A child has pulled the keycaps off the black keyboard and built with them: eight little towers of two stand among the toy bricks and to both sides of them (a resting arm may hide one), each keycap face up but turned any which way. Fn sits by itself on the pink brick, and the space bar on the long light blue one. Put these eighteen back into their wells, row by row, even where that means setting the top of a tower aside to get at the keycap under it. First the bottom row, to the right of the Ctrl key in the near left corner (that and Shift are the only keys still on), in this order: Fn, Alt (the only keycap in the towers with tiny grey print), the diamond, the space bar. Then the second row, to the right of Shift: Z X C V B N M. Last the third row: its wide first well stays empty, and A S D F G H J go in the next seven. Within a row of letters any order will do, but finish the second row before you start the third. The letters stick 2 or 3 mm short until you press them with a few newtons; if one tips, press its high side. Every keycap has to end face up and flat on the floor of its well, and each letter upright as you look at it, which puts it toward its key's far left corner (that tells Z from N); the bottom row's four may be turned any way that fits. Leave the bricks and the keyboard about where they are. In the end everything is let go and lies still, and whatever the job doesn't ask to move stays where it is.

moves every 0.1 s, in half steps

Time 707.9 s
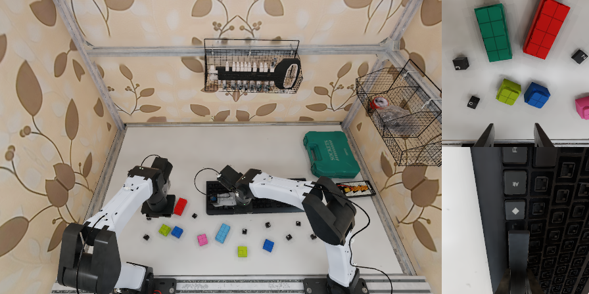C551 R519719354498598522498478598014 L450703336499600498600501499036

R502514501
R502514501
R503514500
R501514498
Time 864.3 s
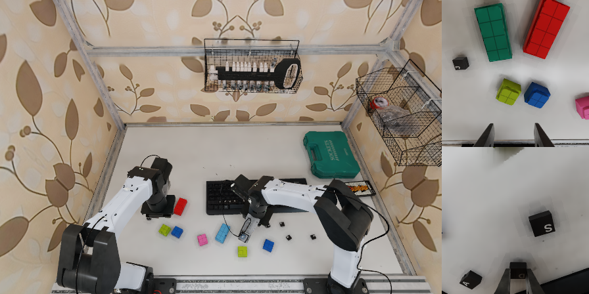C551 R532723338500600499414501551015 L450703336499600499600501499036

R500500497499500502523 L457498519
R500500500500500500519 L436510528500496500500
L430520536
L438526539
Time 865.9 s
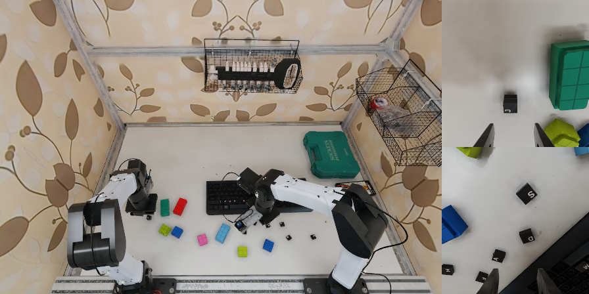C551 R535713337500600499441501580036 L431716344499600498600501504036

R546464498500564500500 L500506500
R550470496500564500500
R550472496498564499500
R550474496500564500500
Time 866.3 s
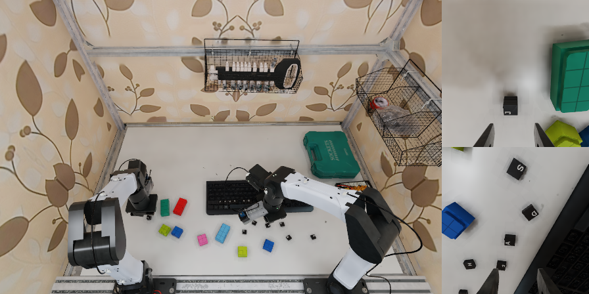C551 R542709337499600499469500595036 L431717343499600497600501504036

R548474498500562500500
R550478496500562500500
R550478496500562500500
R550480496500564500500
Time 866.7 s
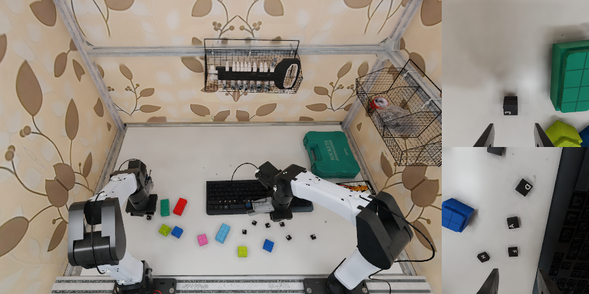C551 R548707337499600499493501600036 L431717343499600497600501504036

R550480496500564500500
R550482496502562501500
R550482496502562501500
R548482495502562501500
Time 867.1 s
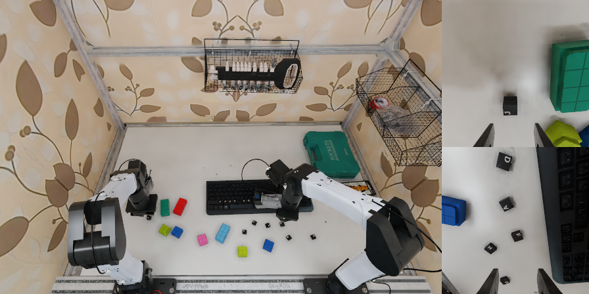C551 R555705337500600499522501598036 L431717343500600497600500504036

R547484496502562501500
R547486496500562500500
R548486498500562500500
R548486498500562500500
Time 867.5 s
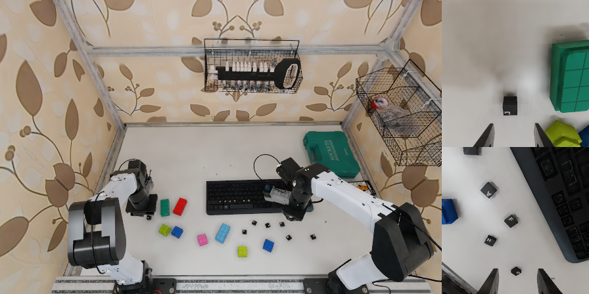C551 R563704337500600499552501586036 L431717343500600497600500504036

R547486496503562500500
R548486495503562500500
R548488495503562500500
R548488498503562500500
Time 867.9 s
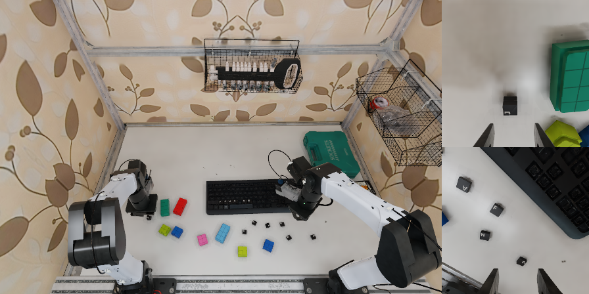C551 R569703337499600499574501568036 L431717343500600497600500504036

R548490498503560500500
R548490498503560500500
R548490498503560500500
R547492496503560500500
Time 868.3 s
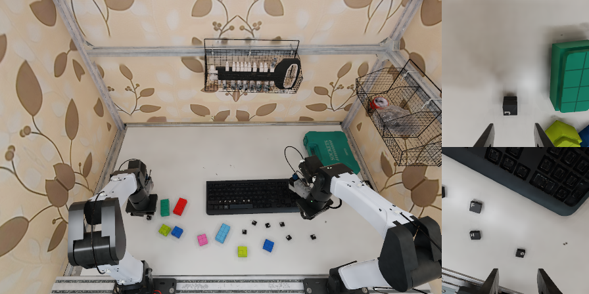C551 R577702337500600500590501544036 L431717343500600497600500504036

R542492496503556500500
R532494496503544500500
R528494498503540500500
R526494499503536500500
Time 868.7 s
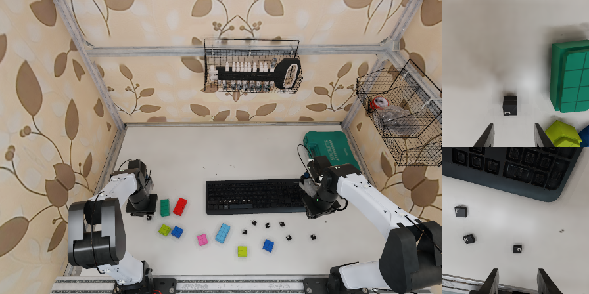C551 R581703337499600499597501525036 L431717343500600497600500504036

R526494499503536500500
R524494497503532500500
R524496497503536500500
R524496497504538498500
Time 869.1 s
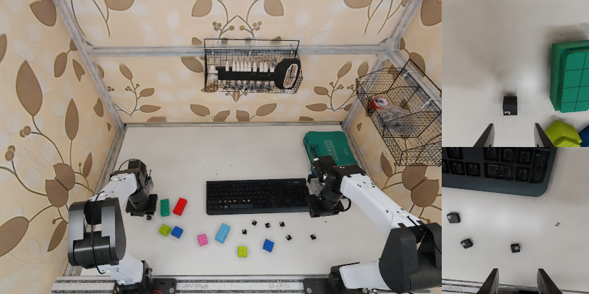C551 R584703337499600499599501512036 L431717343500600497600500504036

R518496498504530498500
R512494501504522498500
R510494503504514498500
R510494503504510498500
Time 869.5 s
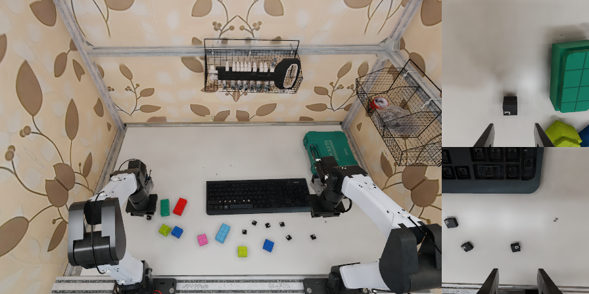C551 R585703336499600499600501502036 L431717343500600497600500504036

R510494503504508498500
R509494501504508498500
R508494503504506498500
R506494502
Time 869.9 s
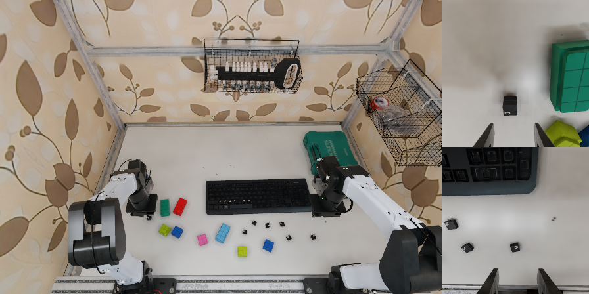C551 R586702336499600500600501499036 L431717343500600497600500504036

R504498501
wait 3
L497508500
L494514501
L494520501
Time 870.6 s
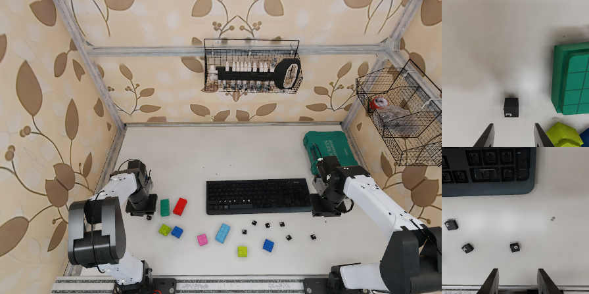C551 R586702336499600500600501499036 L430718344500600498600500504036

L494522501
L498524496
L500526493
L501526488
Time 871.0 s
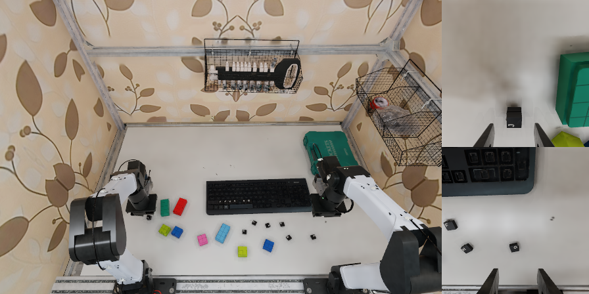C551 R586702336499600500600501499036 L430720345500600498600500505036

L501520488
L501514488
L503510490
L501510488
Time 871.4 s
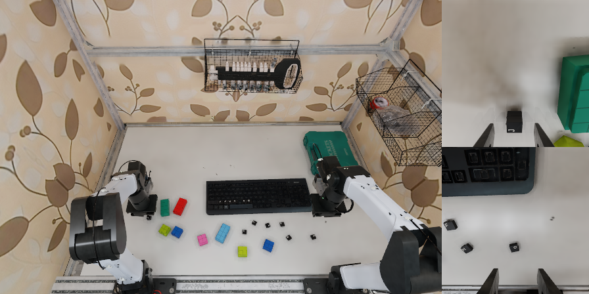C551 R586702336499600500600501499036 L430721345500600499600500505036

L502510487
L501508488
L500506493
hold
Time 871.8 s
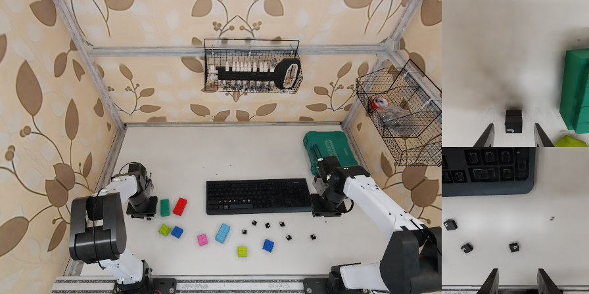C551 R586702336499600500600501499036 L430722344500600497600500504036

hold
hold
hold
L501500498500500500464
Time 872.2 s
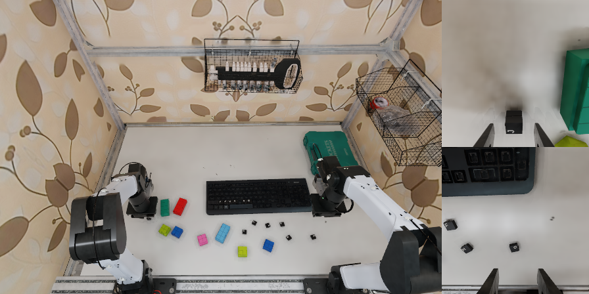C551 R586702336499600500600501499036 L430722344500600498600500504026

L500500500500500500464
L500500500500500500485
L500500500500500500488
L500500500500500500488
L500500500500500500488
L500468500
L500436500
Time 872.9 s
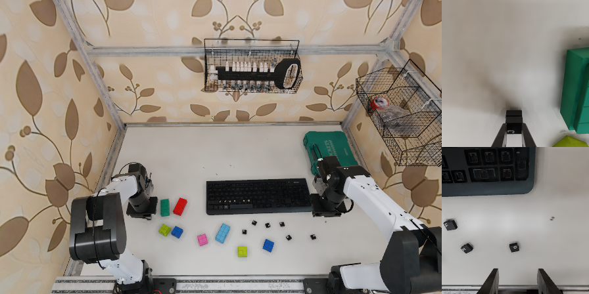C551 R586702336499600500600501499036 L430722343500600497600500504014

L500436503
L500446507
L500468500
L501482496
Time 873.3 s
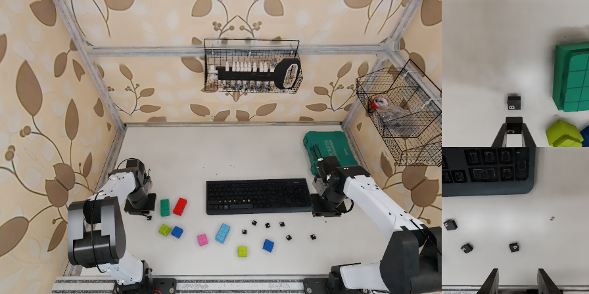C551 R586702336499600500600501499036 L430716344500600497600500504014

L500482500
L499482504
L500482507
L500486507
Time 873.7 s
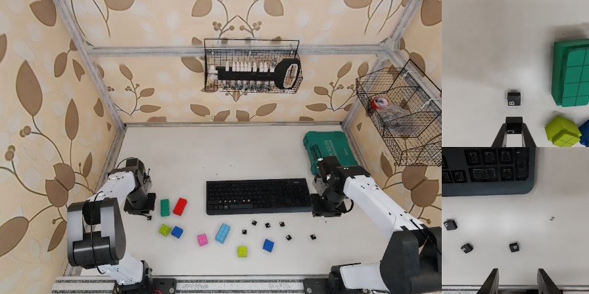C551 R586702336499600500600501499036 L430715344500600497600500504014

L499492504
hold
hold
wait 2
L522490503500506500490
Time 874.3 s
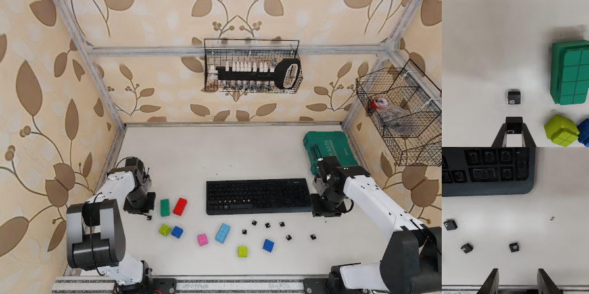C551 R586702336499600500600501499036 L430714344500600498600500504014

L543480506500512500490
L569480507500518500490
L584484506500518500490
L582492502500514500490
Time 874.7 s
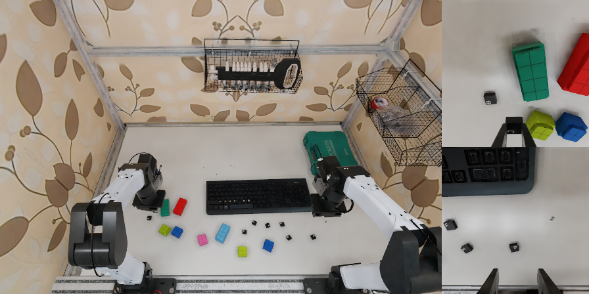C551 R586702336499600500600501499036 L438711346500600499600500493014

L582498502499510502490
L583504505499508502490
L581510506497508500490
L579522507496508502490
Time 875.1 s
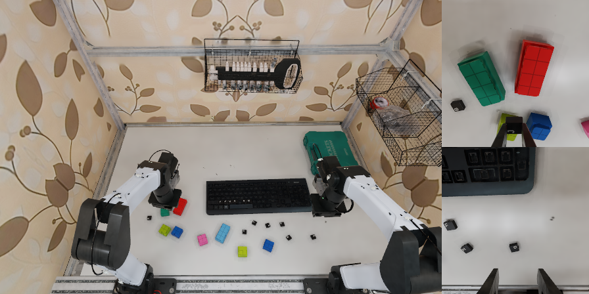C551 R586702336499600500600501499036 L454710347500600500598500482014

L580532505494508501490
L579532507496510502490
L571536511499510502490
L560538513502508501490
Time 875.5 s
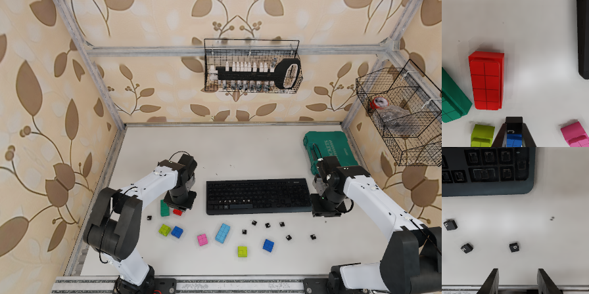C551 R586702336499600500600501499036 L466714347499600498596500473014

L546540511502506501490
L537538509502504501490
L530532509502502501490
L523532509502504501490
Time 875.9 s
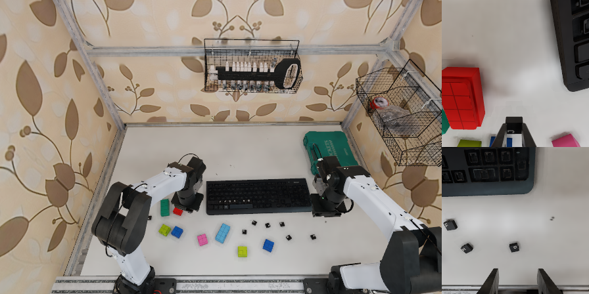C551 R586702336499600500600501499036 L471717347499600498595500470014

L516530509
L513532506499504502490
L512532504499506502490
L512534501499508502490
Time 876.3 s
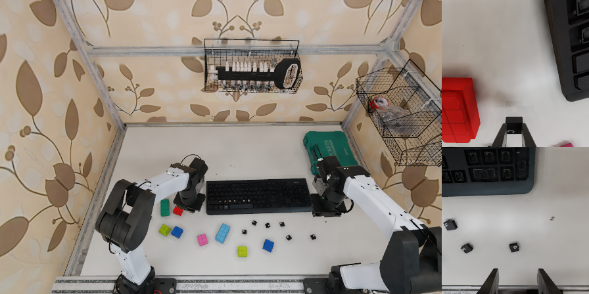C551 R586702336499600500600501499036 L472720349499600498595500469014

L512534501499508502490
L508530499499506502490
L506528495498504503490
L503524492
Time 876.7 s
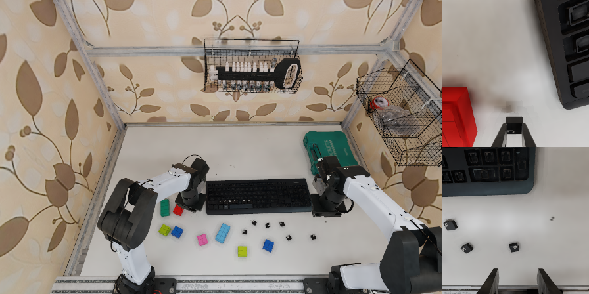C551 R586702336499600500600501499036 L473721350500600500594500467014

L501522491496504502490
L500522490495504504490
L500524490495504504490
L500520490
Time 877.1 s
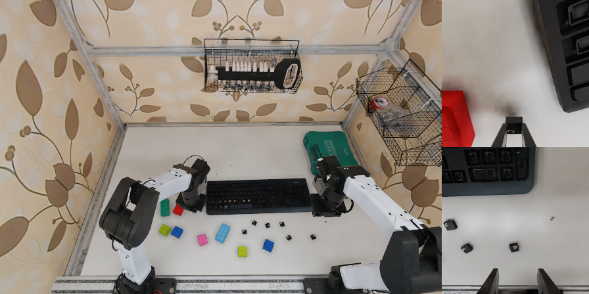C551 R586702336499600500600501498036 L474723349499600499594500466014

L499514492
L498506496
hold
hold
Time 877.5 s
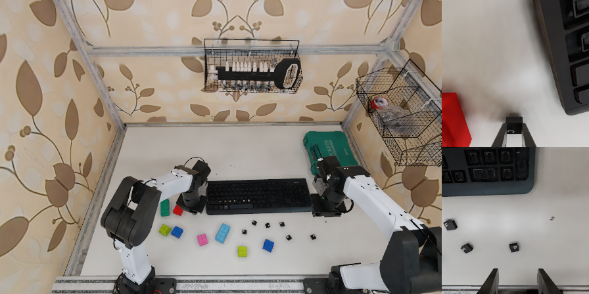C551 R586702336499600500600501498036 L474724349499600498594500465014

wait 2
L500500497500500500523
L500500497500500500523
L500500500500500500519
hold
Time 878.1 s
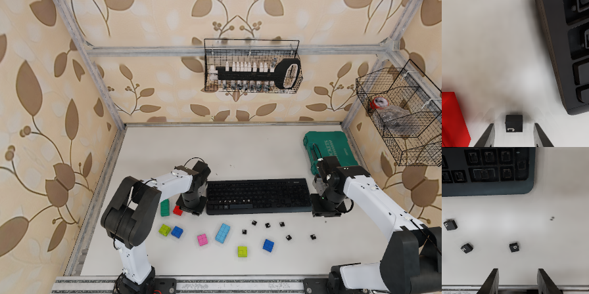C551 R586702336499600500600501498036 L473724348499600497594500465036

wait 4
L500484503
L500470503
L499462504503486500500
L498454503503472500500
L484450501503456500500
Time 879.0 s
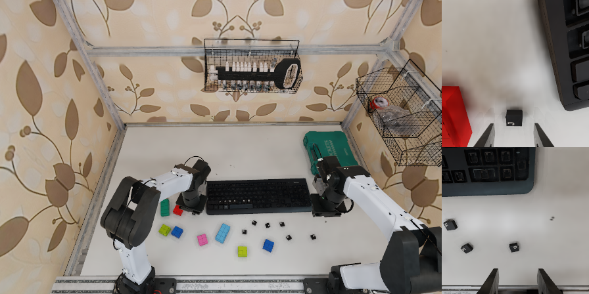C551 R586702336499600500600501498036 L473722348498600496595501470036

L474444501504446498500
L463446501504440498500
L456452500504436498500
L451460497503436500500
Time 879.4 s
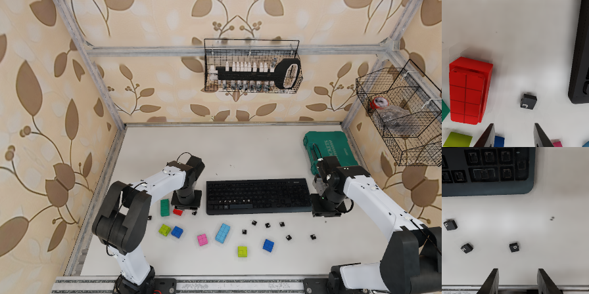C551 R586702336499600500600501498036 L469716348499600498600501495036

L449466493501436498500
L448474487500436500500
L446478483500436500500
L446482483497436500500
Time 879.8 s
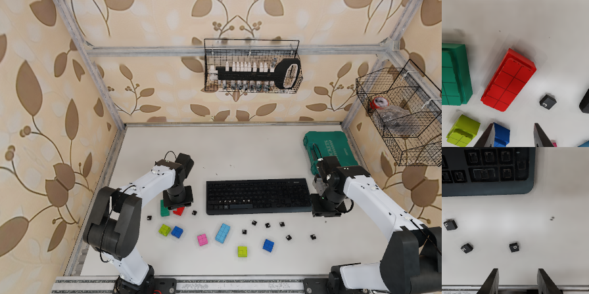C551 R586702336499600500600501498036 L463714348499600498598501520036

L446484483498436499500
L446484486500436500500
L448486483500438500500
L449488486500438500500
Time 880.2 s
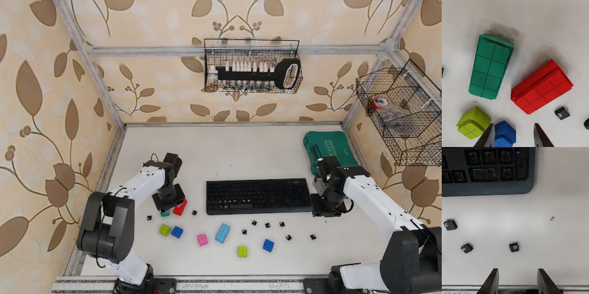C551 R586702336499600500600501498036 L454713347500600498586501551036

L447490485500436500500
L447492485500436500500
L448492483500436500500
L449494486501438498500
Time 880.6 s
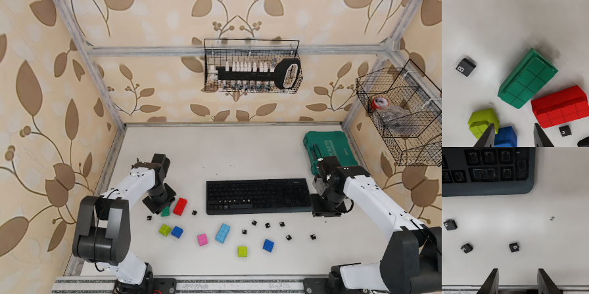C551 R586702336499600500600501498036 L446713346500600497567502574036

L449496486501438498500
L450498487501438498500
L453500491503438500500
L454504492503438500500
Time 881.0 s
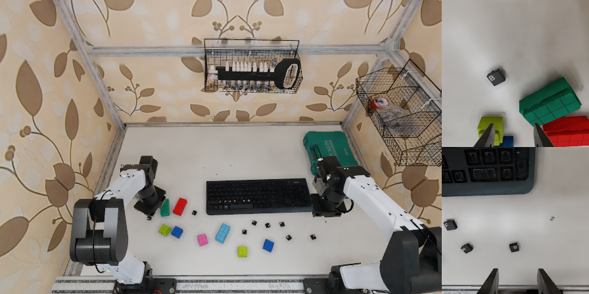C551 R586702336499600500600501498036 L438714345500600496544503590036

L459506493504444501500
L469504495504454501500
L476504495504458501500
L480504498504462501500
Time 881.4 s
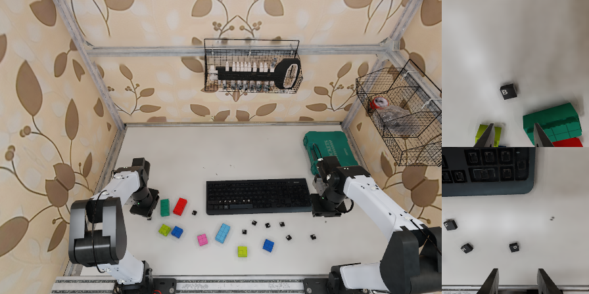C551 R586702336499600500600501498036 L434716344501600497524503597036

L481506496503464500500
L481508496503466500500
L485510497503464500500
L489514495500462500500
